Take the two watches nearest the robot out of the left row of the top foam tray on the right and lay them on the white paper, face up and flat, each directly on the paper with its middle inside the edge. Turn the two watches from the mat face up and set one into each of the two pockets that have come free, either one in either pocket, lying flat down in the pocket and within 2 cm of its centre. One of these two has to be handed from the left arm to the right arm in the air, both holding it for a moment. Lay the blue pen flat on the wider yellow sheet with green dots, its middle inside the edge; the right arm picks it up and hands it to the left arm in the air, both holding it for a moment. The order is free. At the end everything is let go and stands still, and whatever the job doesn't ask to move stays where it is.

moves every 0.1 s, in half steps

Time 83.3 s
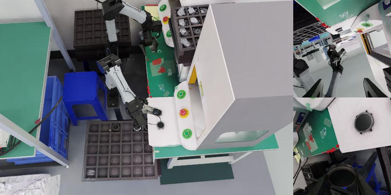C564 R495817390533578553475561425046 L505806471517528406593463506066

R452532432485508509500 L498504504
R462526447487506507500 L498504504
R458530454487506509500 L498504504
R450534454487506509500 L498504504
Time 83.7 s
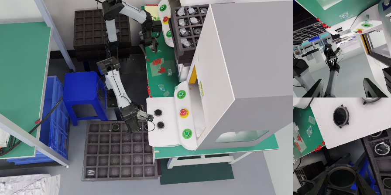C564 R488821381532583546470554422046 L505806472518528406593463507066

R438544453489508511500 L498502502
R448540472493506511500
R449550482495506512500
R449558486493508513500
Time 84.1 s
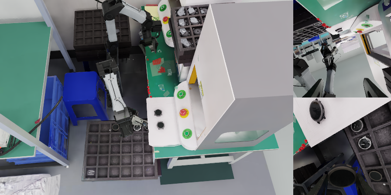C564 R481828374529588537464546419046 L505806472518528406593463507066

R447560485495510514500
R448568494495512518500
R452576494490514521500
R455576504490516523500
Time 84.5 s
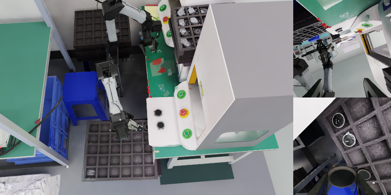C564 R474839370524593527458535417046 L505806472518528406593463507066

R459572511492520525500
R465564513492524525500
R471558514490526525500
R477550516490526525500
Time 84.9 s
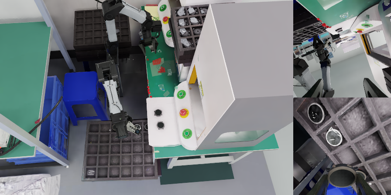C564 R470848369517597517448524418046 L505806472518528406593463507066

R483542517488524525500
R485534515486524525500
R485530513484524525500
R485526511486524521500
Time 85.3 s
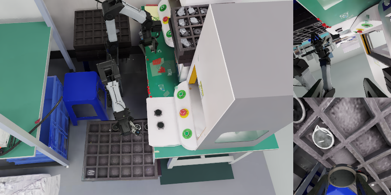C564 R469856371505600507439509421046 L505806472518528406593463507066

R485524509486522519500
R487514507491516513500
R489516511495512510500
R491518511498508506500
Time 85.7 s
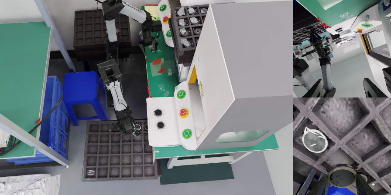C564 R468858370500600501434501425046 L505806472518528406593463507066

R491522513500506504500
R491524517504506502500
R492524519504504502500
R493524517504504502500
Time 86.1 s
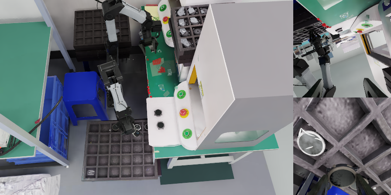C564 R468861370500600500434500425046 L505806472518528406593463507066

R493520517504506502500
R493516517504504502500
R493510515504504502500
R493508515504504502500
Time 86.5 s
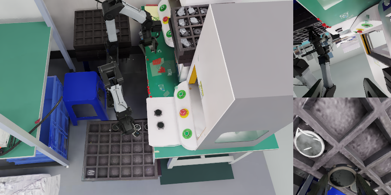C564 R468862370500600501434500425046 L505806472518528406593463507066

R493508513504504502500
R493508513504504502500
R495506512
R497504508
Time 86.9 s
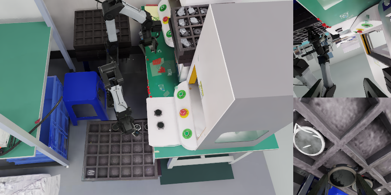C564 R467863372499600502433501426046 L505806472518528406593463507066

hold
hold
hold
hold
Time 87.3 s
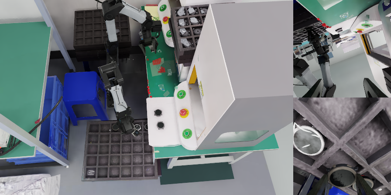C564 R467863372499600502432501426046 L505806472518528406593463507066

R502506500
R502512502
R502510504
R502512504
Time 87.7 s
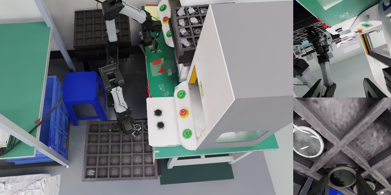C564 R467865372499600502432501426046 L505806472518528406593463507066

R502512502
R502510502
R502506504
hold
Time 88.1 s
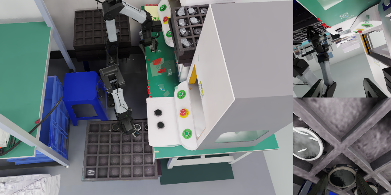C564 R467866373499600502432501426046 L505806472518528406593463507066

hold
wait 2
R500506500
R500512500
R500510502
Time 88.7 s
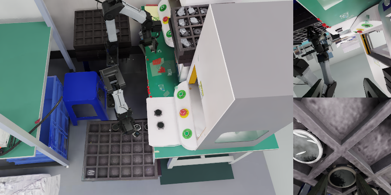C564 R467867372499600502432501426046 L505806472518528406593463507066

R498504502
R500500502500500500514
R500500502
R500500500500500500496
